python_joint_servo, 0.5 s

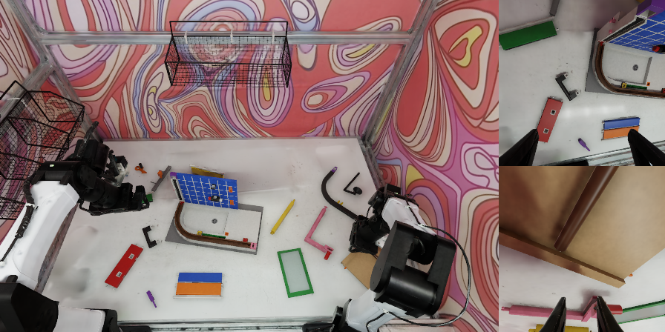R joints -24 92 55 -57 -11 85, 239 -379 50, 5 20 -98, -94 34 2, 26. L joints -2 81 80 -73 10 -3, 288 262 210, 26 -19 -95, -1 -98 19, 86. Camera -120 -59 872, 64 -1 -77, -1 -100 0
right.servo_j([-0.424, 1.604, 0.964, -0.987, -0.188, 1.479])
right.gripper.move(0.026)
left.servo_j([-0.033, 1.412, 1.395, -1.280, 0.176, -0.060])
left.gripper.move(0.086)

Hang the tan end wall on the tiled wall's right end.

right.servo_j([-0.582, 1.546, 1.021, -1.066, -0.075, 1.715])
right.gripper.move(0.028)
